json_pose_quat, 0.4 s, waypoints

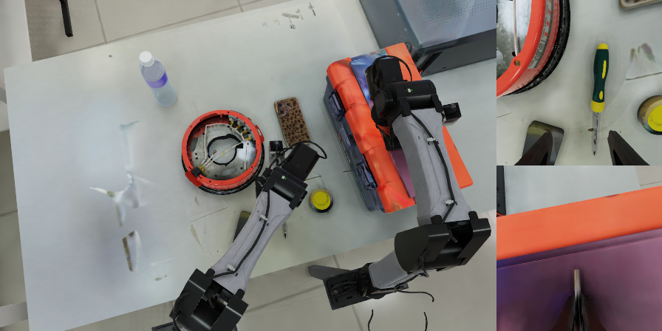R 319 -371 202, -7 -55 -83, -99 15 -2, 8. L 287 -57 94, 18 -3 -98, -21 -98 -1, 56. Camera 153 49 949, 24 -7 -97, -26 -97 0
{"right": {"position": [0.319, -0.371, 0.202], "rotation": [0.214, 0.623, -0.726, 0.197], "gripper": 0.008}, "left": {"position": [0.287, -0.057, 0.094], "rotation": [0.006, 0.990, -0.107, 0.091], "gripper": 0.056}}

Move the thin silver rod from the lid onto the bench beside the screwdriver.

{"right": {"position": [0.323, -0.351, 0.257], "rotation": [0.151, 0.646, -0.697, 0.274], "gripper": 0.000}, "left": {"position": [0.270, 0.002, 0.118], "rotation": [0.003, 0.993, -0.063, 0.103], "gripper": 0.069}}
